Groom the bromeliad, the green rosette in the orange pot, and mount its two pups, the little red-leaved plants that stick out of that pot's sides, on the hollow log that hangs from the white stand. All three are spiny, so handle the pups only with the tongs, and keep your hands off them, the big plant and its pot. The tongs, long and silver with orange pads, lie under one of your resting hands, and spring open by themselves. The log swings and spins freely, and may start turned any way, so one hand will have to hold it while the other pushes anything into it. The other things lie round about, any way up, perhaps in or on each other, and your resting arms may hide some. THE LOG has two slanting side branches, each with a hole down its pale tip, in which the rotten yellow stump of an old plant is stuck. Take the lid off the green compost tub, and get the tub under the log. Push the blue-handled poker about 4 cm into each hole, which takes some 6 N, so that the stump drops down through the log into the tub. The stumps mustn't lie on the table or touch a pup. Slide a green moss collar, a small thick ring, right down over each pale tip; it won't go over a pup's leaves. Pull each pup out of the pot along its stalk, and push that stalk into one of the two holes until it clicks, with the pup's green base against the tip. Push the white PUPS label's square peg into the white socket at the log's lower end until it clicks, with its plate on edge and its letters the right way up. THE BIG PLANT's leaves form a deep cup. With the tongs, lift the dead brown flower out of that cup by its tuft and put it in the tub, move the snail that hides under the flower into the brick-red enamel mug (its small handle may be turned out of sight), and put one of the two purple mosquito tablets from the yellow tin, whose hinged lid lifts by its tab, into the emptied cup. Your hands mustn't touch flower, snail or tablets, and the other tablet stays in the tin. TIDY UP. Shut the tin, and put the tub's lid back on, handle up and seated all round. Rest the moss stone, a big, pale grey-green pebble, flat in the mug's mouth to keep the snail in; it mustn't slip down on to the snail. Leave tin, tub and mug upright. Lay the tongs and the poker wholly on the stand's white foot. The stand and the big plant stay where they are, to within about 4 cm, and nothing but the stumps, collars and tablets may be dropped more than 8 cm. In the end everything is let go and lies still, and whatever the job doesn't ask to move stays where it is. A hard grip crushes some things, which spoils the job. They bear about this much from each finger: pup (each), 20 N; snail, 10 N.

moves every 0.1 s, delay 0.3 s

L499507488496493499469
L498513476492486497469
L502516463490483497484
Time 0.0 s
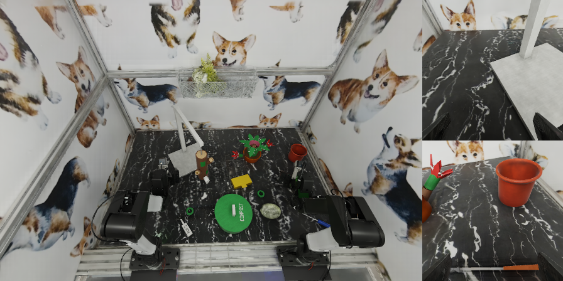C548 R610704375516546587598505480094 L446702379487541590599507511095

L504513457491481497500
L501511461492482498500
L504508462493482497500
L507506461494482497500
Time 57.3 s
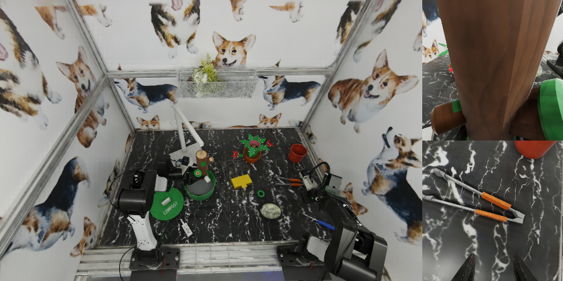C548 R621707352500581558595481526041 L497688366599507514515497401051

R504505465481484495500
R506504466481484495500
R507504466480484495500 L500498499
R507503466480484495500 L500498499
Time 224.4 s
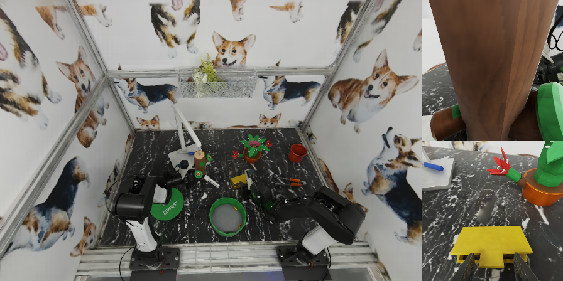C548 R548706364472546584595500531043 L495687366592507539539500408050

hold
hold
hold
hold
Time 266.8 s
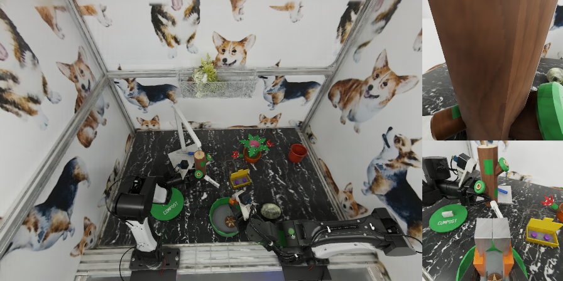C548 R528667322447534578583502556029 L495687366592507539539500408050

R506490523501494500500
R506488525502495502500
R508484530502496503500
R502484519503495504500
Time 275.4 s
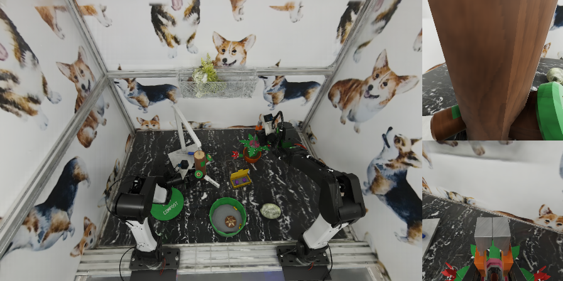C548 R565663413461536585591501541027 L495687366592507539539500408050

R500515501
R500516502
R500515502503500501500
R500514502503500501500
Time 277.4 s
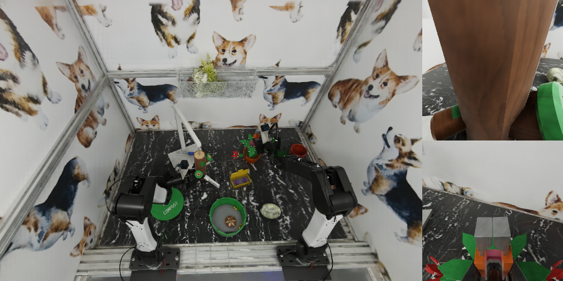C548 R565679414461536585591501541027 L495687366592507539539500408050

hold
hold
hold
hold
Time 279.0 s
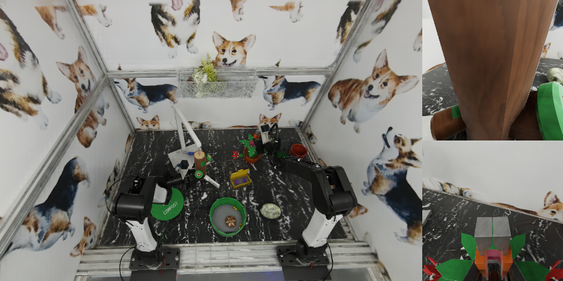C548 R566679414462535586592501540025 L495687366592507539539500408050

hold
R500491499499500500500
R500484497497499500500
R500476497497500500500
R500467497
R500462497500500500500
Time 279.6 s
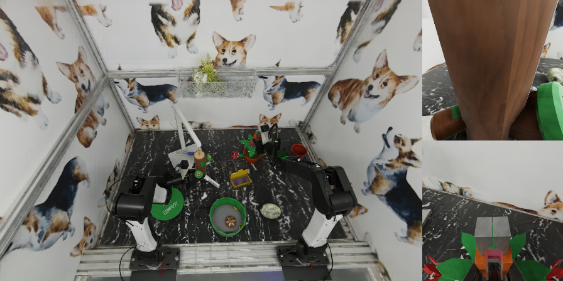C548 R565680413462537585592501540024 L495687366592507539539500408050

R500460497500500500500
R501453497
R501447498502500501500
R501439500505500502500
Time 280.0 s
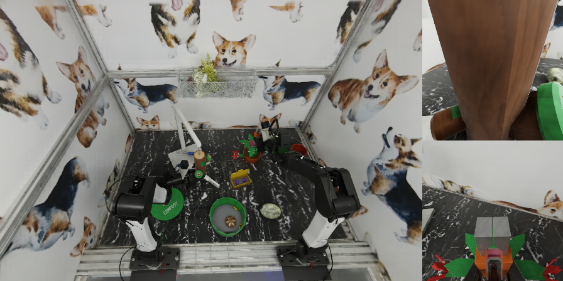C548 R565674413462541583591502541024 L495687366592507539539500408050

R501434501508500502500
R501451500506500502500
R502468498504500501500
R502483497
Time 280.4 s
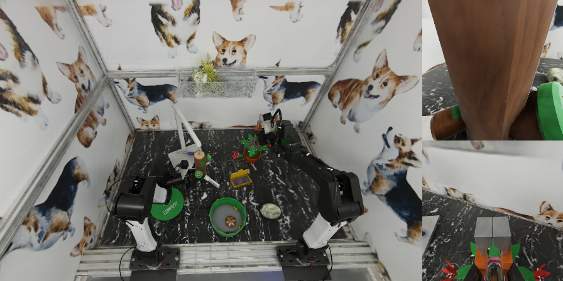C548 R565661414462540584591501541024 L495687366592507539539500408050

R502488497
R502485499504500501500
R501482499505500501500
R501482500505500501500
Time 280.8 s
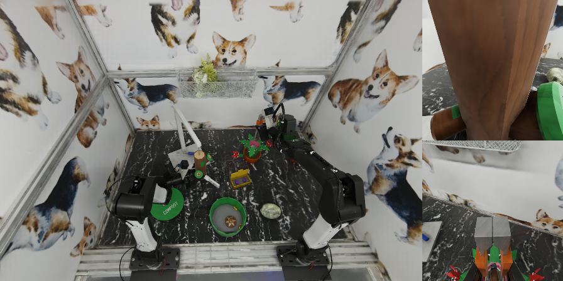C548 R565655414462539584591501541024 L495687366592507539539500408050

R502484500504500501500
R501488501503500501500
R501493501
R501498501
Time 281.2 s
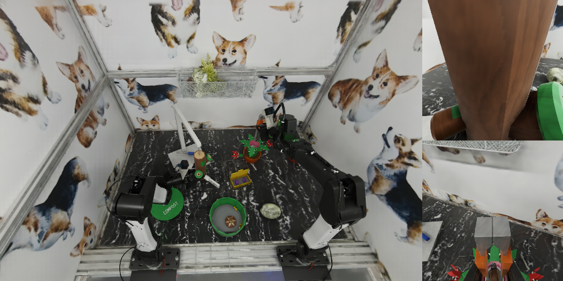C548 R565653413462538584591501541024 L495687366592507539539500408050

hold
hold
R511495501501504501500
R522492501500508501500
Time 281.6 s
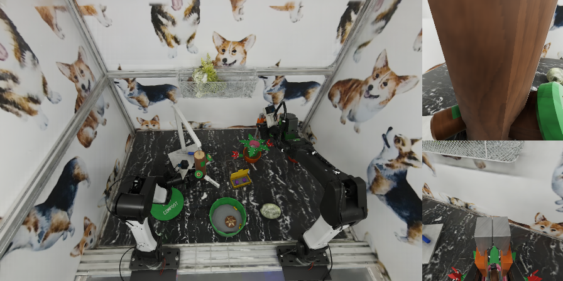C548 R565651413462536585591500541024 L495687366592507539539500408050

R536490501501512501500
R546490500502515501500
R542495499501514500500
R543505499500514500500
R544515498498514500500
R544522498497514500500
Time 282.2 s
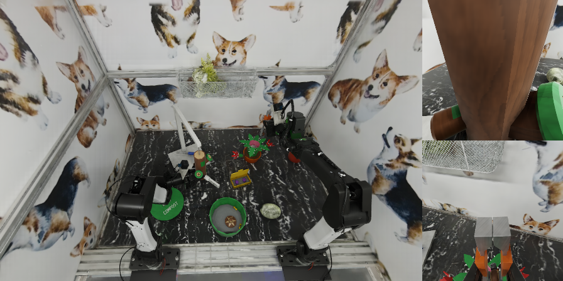C548 R575646414469532590595501532024 L495687366592507539539500408050

R547523498497515500500
R546521498499515500500
R544519498499514500500
R545519497499514500500
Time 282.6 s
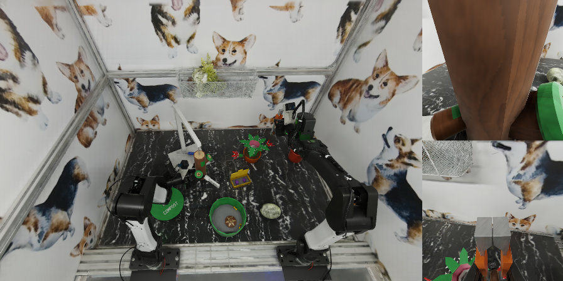C548 R588646413481531593598501520024 L495687366592507539539500408050

R545521497499514500500
R544522497499514500500
R544524497498514500500
R545525497499514500500
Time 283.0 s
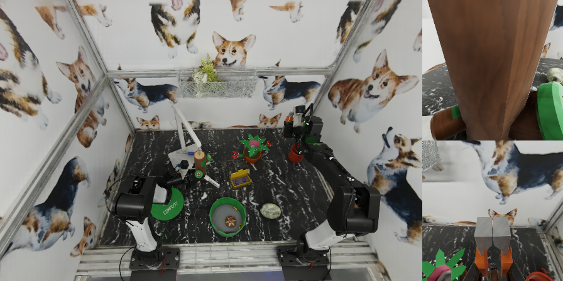C548 R601649413494531595600501506024 L495687366592507539539500408050

R542527497498514500500
R538533497497513500500
R532536499496511501500
R527539500496509501500
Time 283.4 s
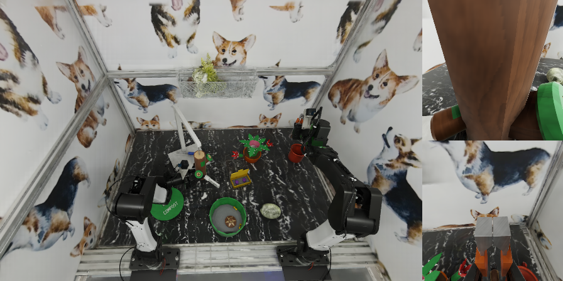C548 R614652412506529595600501493024 L495687366592507539539500408050

R523539500495507501500
R519539500494506501500
R515536500494506501500
R513534500495505501500
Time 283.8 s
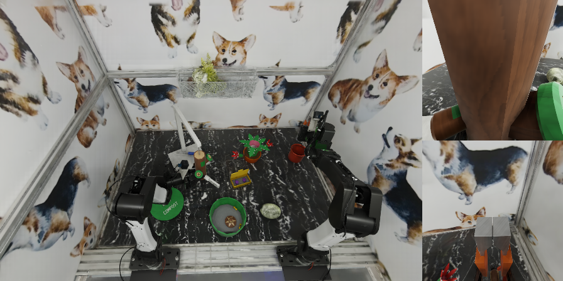C548 R623655412515528595599501484024 L495687366592507539539500408050

R512536499494505501500
R513537499494505501500
R513536499494505501500
R512536499494504501500
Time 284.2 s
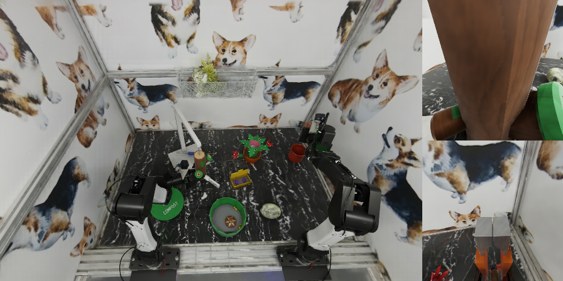C548 R626657412518528594598501481024 L495687366592507539539500408050

R510534498494504501500
R508532498494503501500
R506530499494503502500
R506529499494503502500
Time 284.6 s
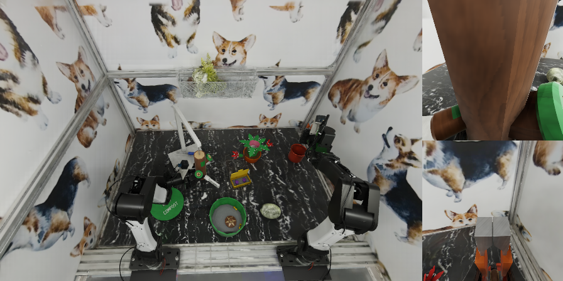C548 R628660412520528594598501479024 L495687366592507539539500408050

R506529499493503502500
R506529499493503501500
R505527498494502501500
R503518498496501501500
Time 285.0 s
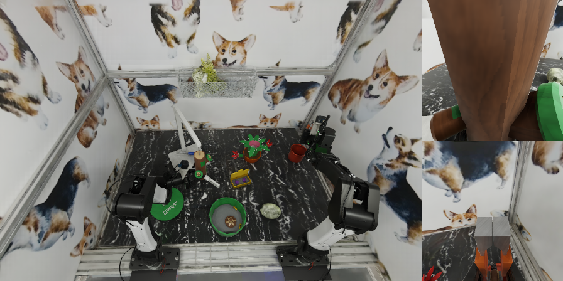C548 R629661412520528594598501479024 L495687366592507539539500408050

R502506499
R500498500
R500497500
R499497500
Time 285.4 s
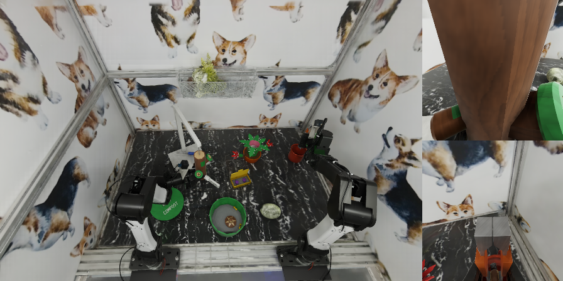C548 R630668411522534592597501477024 L495687366592507539539500408050

R499497500
R499497500
R499497500
R499497500
R499497500
R500497500
R499498500
R499502502503500499500
R500506503505500498500
R500516503504500498500
R500525503
R500530503
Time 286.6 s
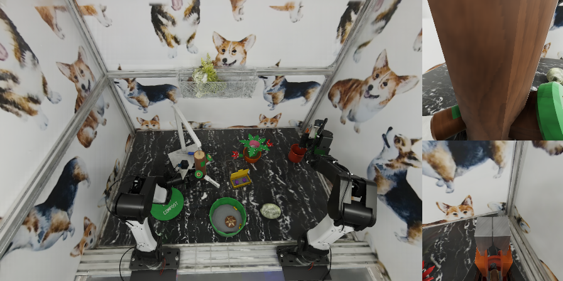C548 R630668411522532592597501477024 L495687366592507539539500408050

R500530502
R501528502
R501528501
R500528501499500499500
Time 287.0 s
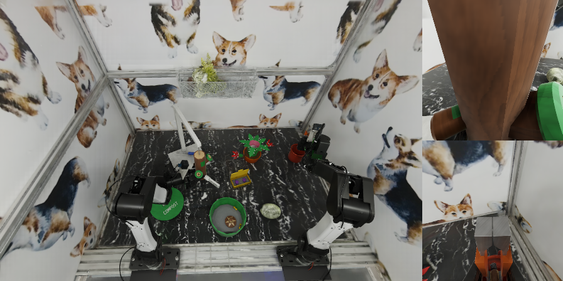C548 R631674411522529593597501476024 L495687366592507539539500408050

R500527500
R500524501
R500517500
R499516500498500499500
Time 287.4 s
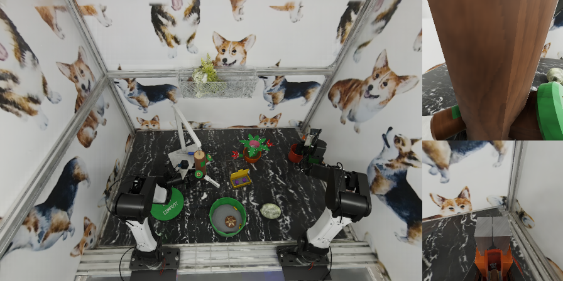C548 R631682411522530593597502476024 L495687366592507539539500408050

R499515500
R499517500
R500521499497500500500
R500522498496500500500
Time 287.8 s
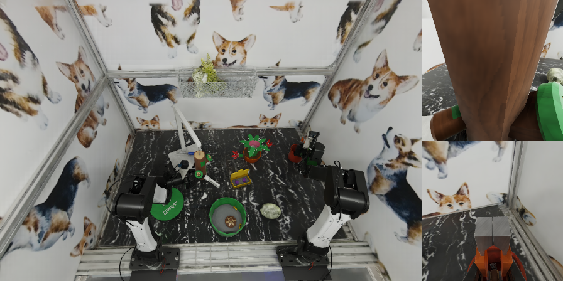C548 R631685412522529593597502476024 L495687366592507539539500408050

R500521498496500500500
R499517499497500499500
R499514499
R499513499
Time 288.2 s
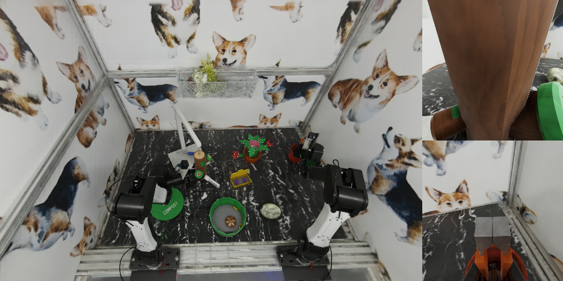C548 R631688412522530593597502476024 L495687366592507539539500408050

R500512498
R500512498497500499500
R500511498497500500500
R500507499
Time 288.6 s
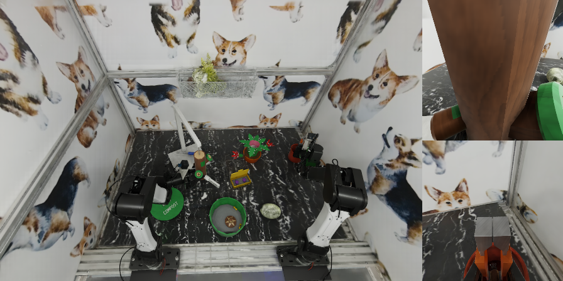C548 R631689412522530593597502476024 L495687366592507539539500408050

R500503500
hold
hold
R500501500499500500504
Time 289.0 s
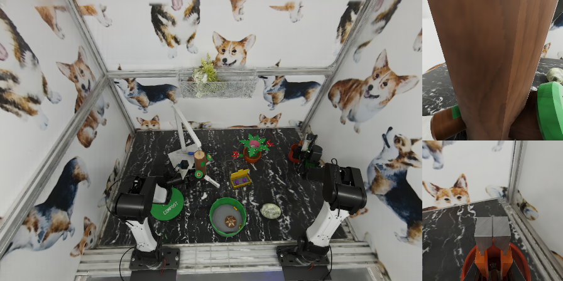C548 R631691411522531592597501476024 L495687366592507539539500408050

hold
hold
hold
hold
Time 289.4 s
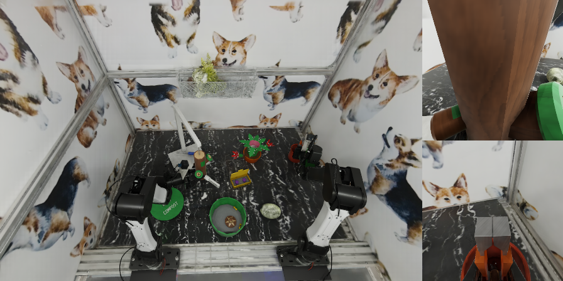C548 R631691411522532592597501476026 L495687366592507539539500408050

hold
hold
hold
hold
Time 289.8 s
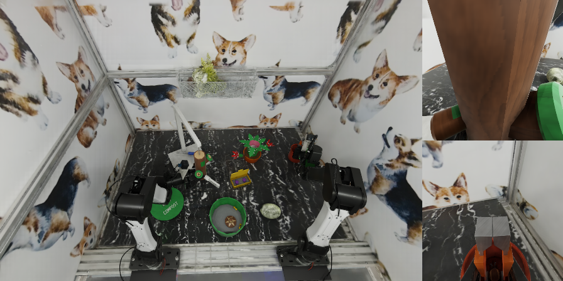C548 R631692411522532592597501476028 L495687366592507539539500408050

hold
R500498501
R500498501
R500497501
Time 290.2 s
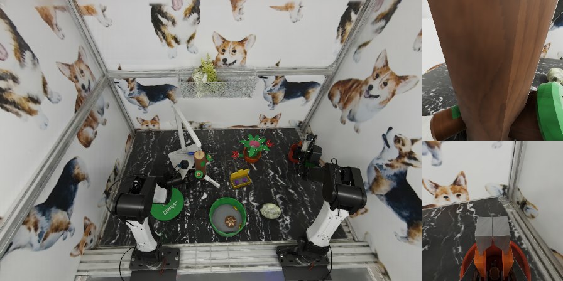C548 R631692411522533592597501476028 L495687366592507539539500408050

R500498501
R500498501
R500498501
R500498501
R500498501
R500498501
R500491499499500500500
R499484498497500501500
R499473497497500501500
R499460497
R499452497
R499454496
R499458495
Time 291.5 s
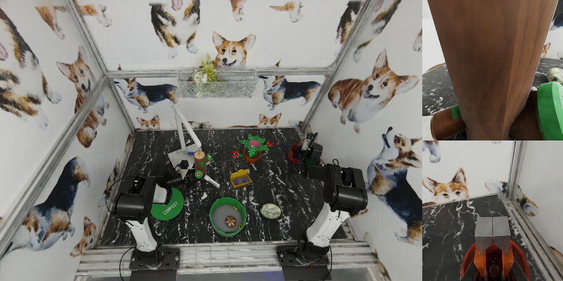C548 R631690411522537590597501476028 L495687366592507539539500408050

R498460495499500500500
R495462495501499500500
R492463494502497499500
R482474487501495500500
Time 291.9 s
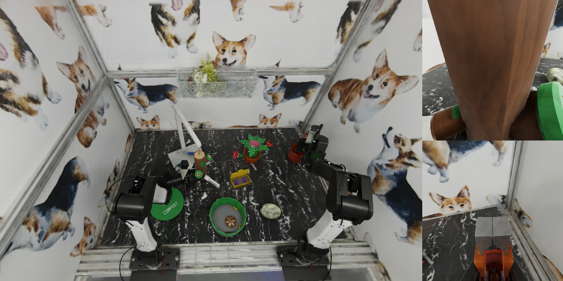C548 R631676412522535591597500476028 L495687366592507539539500408050

R472482482499492500500
R462487476498490500500
R455494471497488500500
R457500471496488501500
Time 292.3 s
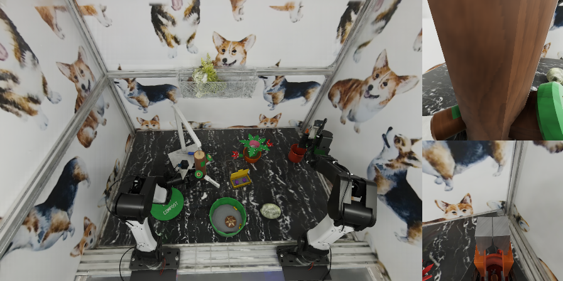C548 R630668411522534592597500477028 L495687366592507539539500408050

R458501471496488501500
R458500471497489501500
R459500470498490501500
R457500471498490501500
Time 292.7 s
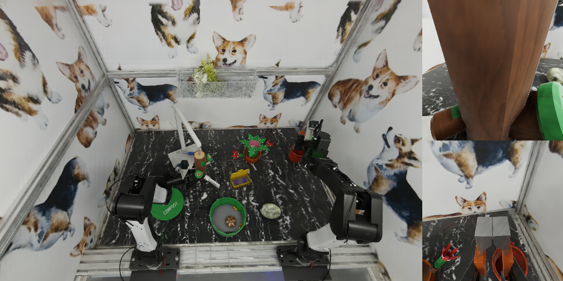C548 R618663404513534593599500486028 L495687366592507539539500408050

R458501471498490501500
R460503473498491501500
R460505473498492501500
R461507474498493501500
